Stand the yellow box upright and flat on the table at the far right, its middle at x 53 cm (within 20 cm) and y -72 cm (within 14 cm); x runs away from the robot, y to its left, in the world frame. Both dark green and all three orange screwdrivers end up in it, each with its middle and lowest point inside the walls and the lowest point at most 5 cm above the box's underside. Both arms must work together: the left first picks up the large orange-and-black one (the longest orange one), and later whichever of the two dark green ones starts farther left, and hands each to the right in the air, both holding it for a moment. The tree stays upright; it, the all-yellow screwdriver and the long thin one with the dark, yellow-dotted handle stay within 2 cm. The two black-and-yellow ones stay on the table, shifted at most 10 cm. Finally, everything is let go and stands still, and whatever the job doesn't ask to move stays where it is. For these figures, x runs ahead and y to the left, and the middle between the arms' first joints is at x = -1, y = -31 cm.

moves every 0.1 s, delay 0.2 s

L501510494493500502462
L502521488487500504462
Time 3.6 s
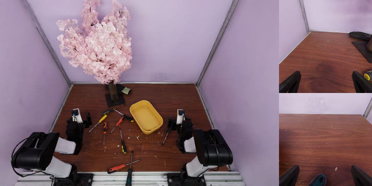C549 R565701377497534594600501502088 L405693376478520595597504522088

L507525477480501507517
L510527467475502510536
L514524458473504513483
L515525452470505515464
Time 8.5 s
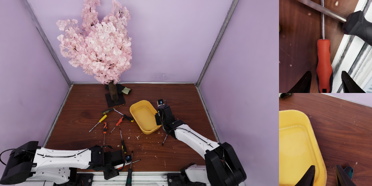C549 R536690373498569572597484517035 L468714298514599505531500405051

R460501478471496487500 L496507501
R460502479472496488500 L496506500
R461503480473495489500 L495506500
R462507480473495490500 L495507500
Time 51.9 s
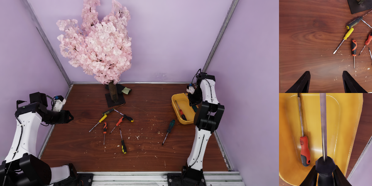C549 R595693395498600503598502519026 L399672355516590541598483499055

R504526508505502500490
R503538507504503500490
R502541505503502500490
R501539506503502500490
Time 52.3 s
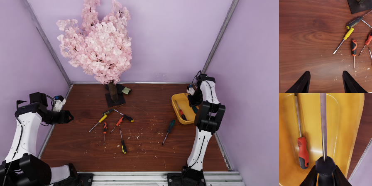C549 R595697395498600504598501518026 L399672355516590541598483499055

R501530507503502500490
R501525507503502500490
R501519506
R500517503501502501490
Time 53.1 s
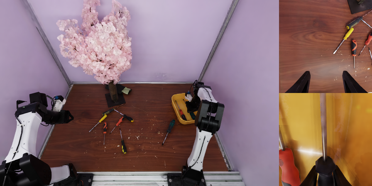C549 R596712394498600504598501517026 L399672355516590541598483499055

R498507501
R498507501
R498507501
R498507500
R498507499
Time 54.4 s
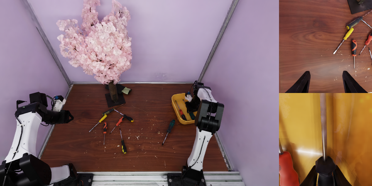C549 R595713394497600505599502516026 L399672355516590541598483499055

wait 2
R500499500500499500514
R500499500500499500509
R500499500500499500508
hold
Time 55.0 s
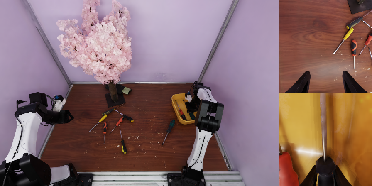C549 R595714394497600504599502516035 L399672355516590541598483499055

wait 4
R500495501
R500490501502500499500
R500479501504500498500
R500469500506500498500
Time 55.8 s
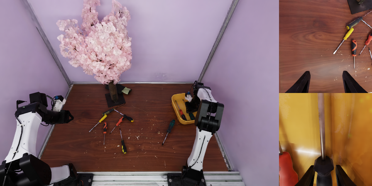C549 R595713394497600505599502516035 L399672355516590541598483499055

R500452500510503497500
R500438500514505496500
R491434495516512496500
R483440487515518497500
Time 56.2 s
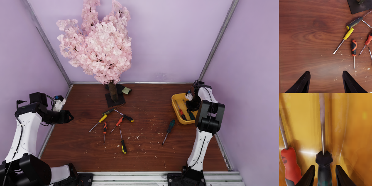C549 R595708394498600508599500516035 L399672355516590541598483499055

R467458475513526499500
R455470470512531500500
R446484465512535502518
R445491465514538502518
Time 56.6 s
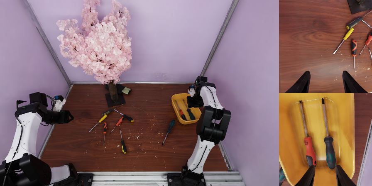C549 R589691389502598520600498500035 L399672355516590541598483499055

R448504466515538503511
R451513468516536503500
R460521473514531502500
R467525478513526502500
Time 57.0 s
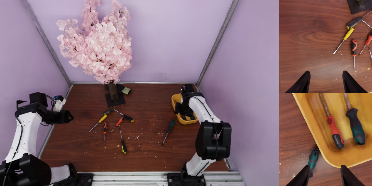C549 R568692373506597525596501474052 L399672355516590541598483499055

R479519487510519500500
R488514492508513499500
R497503501508509498500
R502498504508507498500
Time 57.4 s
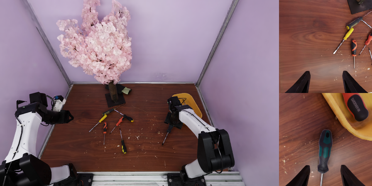C549 R556702362508596526590503457052 L399672355516590541598483499055

R504495504508505498500
R504494503507504498500
R504495502506503497500
R504495502505503497500
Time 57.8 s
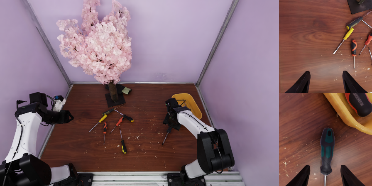C549 R555703362509596528588505453052 L399672355516590541598483499055

R503496502504502498500
R503497502503501499500
R502499501
hold
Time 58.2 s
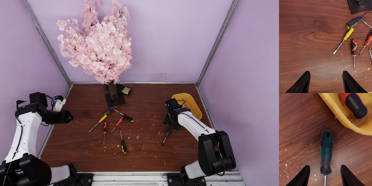C549 R555702363511594531588505452052 L399672355516590541598483499055

hold
hold
hold
R500504502499501500500
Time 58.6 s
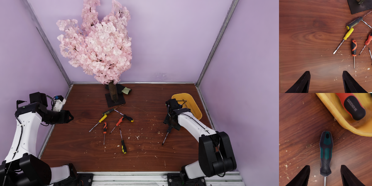C549 R556702363512594532587506452052 L399672355516590541598483499055

R500508505
R502517508497501500500
R503526510494502500500
R504530509493502499500
R504528509493501500500
R504521509496501500500
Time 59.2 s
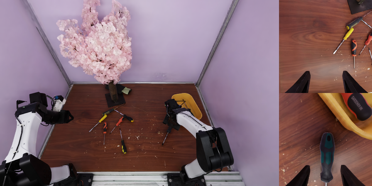C549 R556707364513595529587503451052 L399672355516590541598483499055

R503517509496500501500
R502512507
R501509506497499501500
R499504505
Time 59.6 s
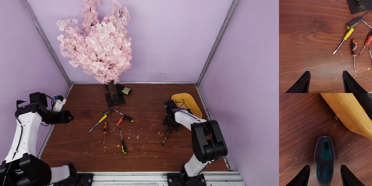C549 R557714365514596523586499449052 L399672355516590541598483499055

R499503505
R498502505
R498502505
R498502505
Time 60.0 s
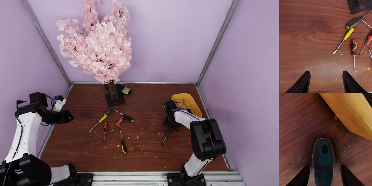C549 R558715365515596523586499449052 L399672355516590541598483499055

R499501503
hold
hold
hold
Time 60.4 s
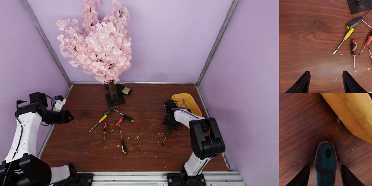C549 R557715367514596523586499450052 L399672355516590541598483499055

hold
hold
hold
hold
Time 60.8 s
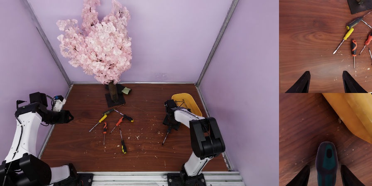C549 R557715367513597522587500450052 L399672355516590541598483499055

hold
hold
hold
R500500501501501500460
R500500501501501500460
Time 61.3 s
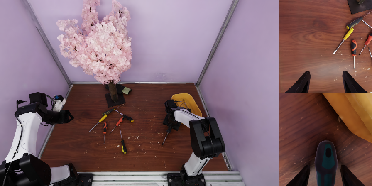C549 R557715366513597522587500450052 L399672355516590541598483499055

R500500501501501500465
R500501500501501500473
R500501500501501500473
R500500501501501500473
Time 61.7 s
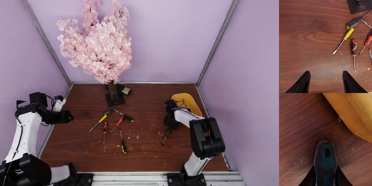C549 R557715366513597522587500450028 L399672355516590541598483499055

hold
hold
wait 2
R501497497
R502492494500499499490
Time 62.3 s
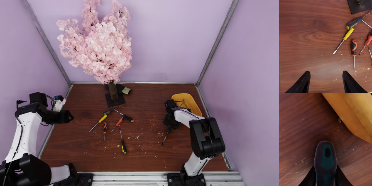C549 R557715367513597523586500450028 L399672355516590541598483499055

R502480493500498499490
R503467491502497499490
R505451496502493499490
R507440503502490499490
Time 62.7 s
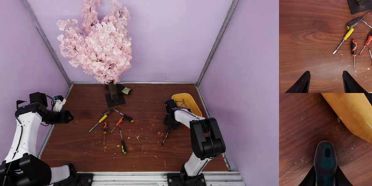C549 R557714366513597522586500450028 L399672355516590541598483499055

R510434515500485500490
R513435518497482500490
R516444522494478500490
R517456524492475499490
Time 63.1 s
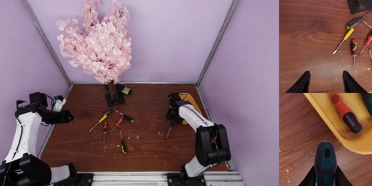C549 R560696370512595528589502455028 L399672355516590541598483499055

R519476526489472499490
R520487528488470500490
R521495531489469501490
R521498534490468501490
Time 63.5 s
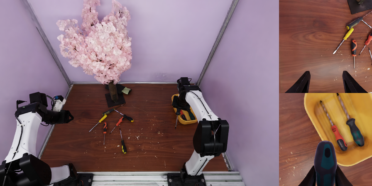C549 R567682383508596527596500472028 L399672355516590541598483499055

R521507536492469502490
R521513537493469502490
R519522533494472503490
R517527530494475503490
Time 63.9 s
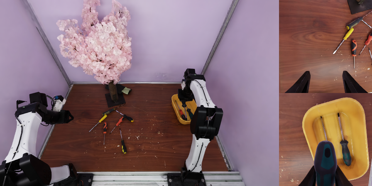C549 R577683398503598522600498495028 L399672355516590541598483499055

R511522521496481503490
R506515515498486503490
R499505504498491503490
R496498501499493503490
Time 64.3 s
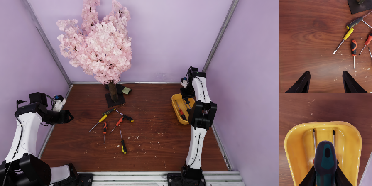C549 R585692410499598518599498513028 L399672355516590541598483499055

R494496498500495503490
R494498497499496503490
R494499497499496503490
R494499497499496503490
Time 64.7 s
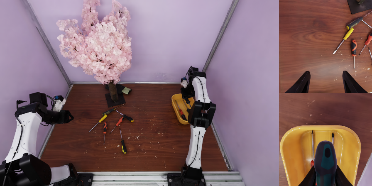C549 R586693411499598517599498517028 L399672355516590541598483499055

R495499498500497503490
R496498499
R498498499
hold
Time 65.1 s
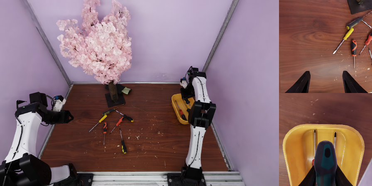C549 R584693411496599517598500520028 L399672355516590541598483499055

hold
hold
hold
R501498499
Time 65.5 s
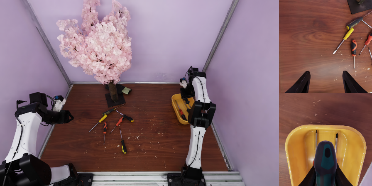C549 R584693411495598517598502521028 L399672355516590541598483499055

R501497500
R501496501
R501495501
R501495501
